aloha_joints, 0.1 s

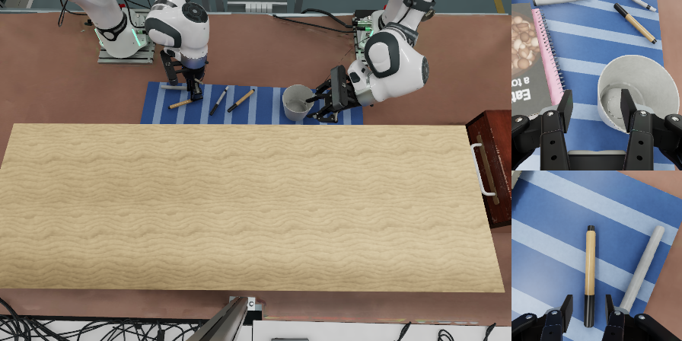R joints 40 7 14 -151 -27 148 147, 242 -223 52, 9 -23 -97, -93 -37 0, 40. L joints -13 3 -14 -148 -79 138 124, 354 197 139, -10 -72 -69, -99 -3 17, 50. Camera 880 27 1034, -32 -1 -95, -1 100 -1
[-0.231, 0.056, -0.248, -2.585, -1.373, 2.406, 2.159, 0.57, 0.698, 0.124, 0.251, -2.637, -0.468, 2.586, 2.561, 0.45]

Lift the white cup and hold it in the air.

[-0.246, 0.152, -0.280, -2.548, -1.452, 2.458, 2.230, 0.56, 0.698, 0.124, 0.251, -2.637, -0.468, 2.586, 2.561, 0.45]
